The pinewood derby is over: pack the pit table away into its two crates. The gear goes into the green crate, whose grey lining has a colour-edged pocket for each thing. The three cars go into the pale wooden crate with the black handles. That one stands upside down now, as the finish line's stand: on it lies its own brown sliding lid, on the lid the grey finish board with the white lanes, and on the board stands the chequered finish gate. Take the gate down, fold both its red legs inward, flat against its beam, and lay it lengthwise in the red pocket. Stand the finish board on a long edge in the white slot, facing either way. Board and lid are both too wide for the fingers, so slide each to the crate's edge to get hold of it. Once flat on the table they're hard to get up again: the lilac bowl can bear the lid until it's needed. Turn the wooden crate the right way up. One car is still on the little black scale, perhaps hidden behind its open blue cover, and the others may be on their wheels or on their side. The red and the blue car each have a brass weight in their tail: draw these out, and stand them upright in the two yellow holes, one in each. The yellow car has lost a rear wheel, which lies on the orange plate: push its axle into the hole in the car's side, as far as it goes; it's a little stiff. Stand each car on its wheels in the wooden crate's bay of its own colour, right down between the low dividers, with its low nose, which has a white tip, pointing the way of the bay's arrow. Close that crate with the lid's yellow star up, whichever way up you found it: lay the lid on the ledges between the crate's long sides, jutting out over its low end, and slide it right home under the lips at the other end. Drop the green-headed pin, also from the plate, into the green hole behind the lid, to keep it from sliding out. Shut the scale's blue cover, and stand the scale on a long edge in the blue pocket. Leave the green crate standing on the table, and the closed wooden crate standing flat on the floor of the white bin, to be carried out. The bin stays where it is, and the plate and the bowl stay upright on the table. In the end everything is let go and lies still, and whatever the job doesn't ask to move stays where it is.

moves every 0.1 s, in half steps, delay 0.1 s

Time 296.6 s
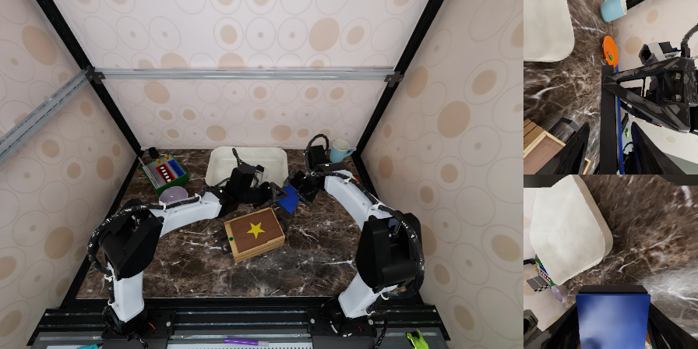C550 R528664366465587535573548452076 L519659357585545527549414485053

hold
hold
L500498500500502500460
L500500500500502500460
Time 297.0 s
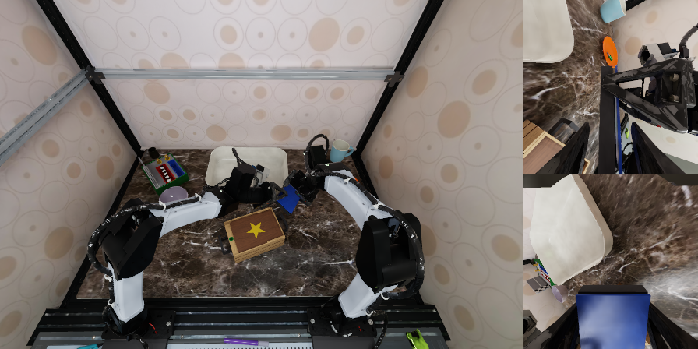C550 R528664366465587535573548452076 L519659357585544527549414485044

L500500500500502500475
L501500498501502498489
L501500498501502498490
L501500498500502500490
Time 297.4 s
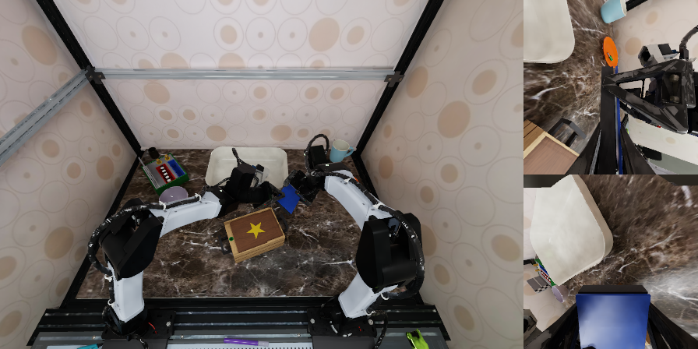C550 R528664366465587535573549452076 L519659357585544528549414486021

R500500500500500500517
R500500500500500500517
R500502500500500500512
L499494498
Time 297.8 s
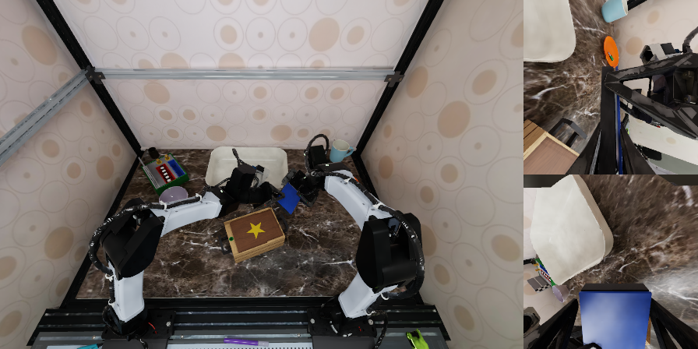C550 R528664366465587535573549452091 L519660357585545527550414486021

L499490498
L498490499
R513476491 L498492499
R526450480 L498492499
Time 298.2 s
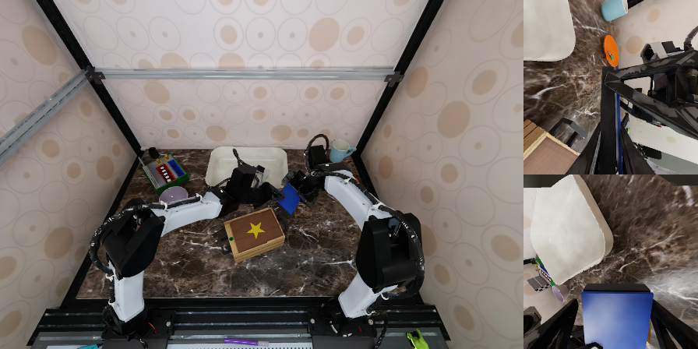C550 R528664366465587535573549452091 L519660357585545526550414486021

R532434474 L500492500
R530422475 L500492500
R521428477 L500492500
R536458483507486496500 L500492500
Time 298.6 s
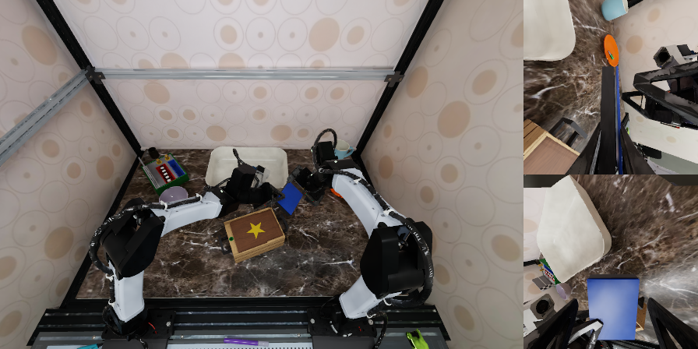C550 R532657364465587536572549451091 L519660357585545526550414486021

R554482493511476491500 L500492500
R563500504514470487500 L473478501502496501490
R557510506515466485500 L446464501503494503490
R544518506515462485500 L423452499505490504490
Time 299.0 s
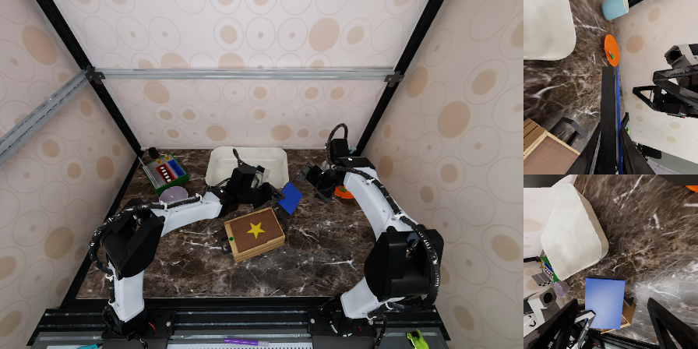C550 R541654364466586538577549459091 L518660356585546526550415486021

R526520503512470489500 L433460502503492503490
R528524510512470489460 L434470512504486509490
R531528515513468489460 L434484519500482515490
R541532522513468489460 L424486526498476520490
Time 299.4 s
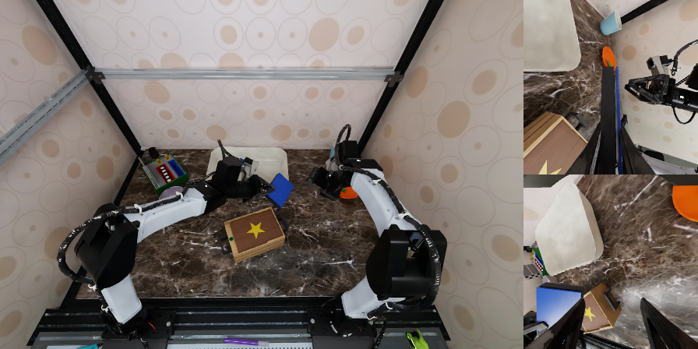C550 R547656365466585539584547472063 L509650358584544532551415485021

R530530517510474493477 L437486526499478516490
R529530516511472491487 L431478532503476518490
R530530517513468491500 L429474538505474518490
R540534520515466490500 L416470545507470521490
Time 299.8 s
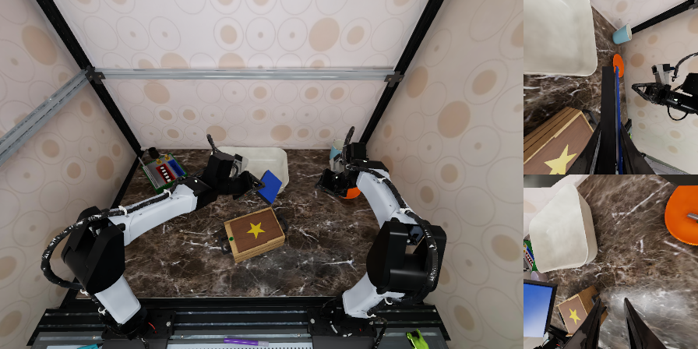C550 R553659368465584541589544485030 L499649361576551539559420491021

R531530515510474493500 L433474537508476517490
R529530515511472491500 L429482538507474519490
R530528517513468491500 L425492537505474520490
R538532521513466489500 L415496542504470524490
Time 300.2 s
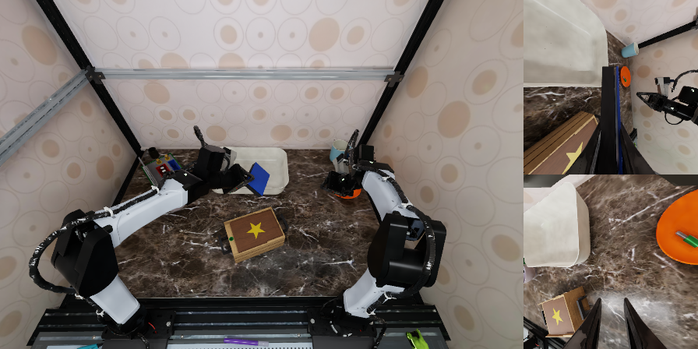C550 R559662370465584542592540498030 L490646366568556548565424496021

R547534524515466490500 L403496549505466526490
R546528528518464488500 L400496551507466527490
R543520531520462489500 L401498547507468527490
R543518531522462488500 L401502547504468528490
